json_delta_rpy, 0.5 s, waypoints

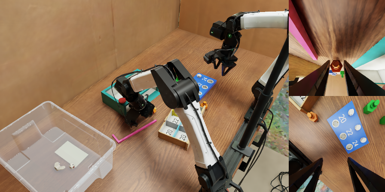R 223 -282 138, 4 8 -100, 84 -55 -1, 59. L 395 65 22, -6 -50 -87, 100 -10 -1, 33. Camera -44 666 779, 46 -60 -66, -79 -61 0

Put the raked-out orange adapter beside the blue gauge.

{"right": {"position": {"x": 0.1, "y": -0.2, "z": -0.2}, "rotation": {"roll": -0.1, "pitch": -0.1, "yaw": 0.0}}, "left": {"position": {"x": -0.5, "y": -4.4, "z": -1.0}, "rotation": {"roll": 0.2, "pitch": 0.1, "yaw": 0.0}}}
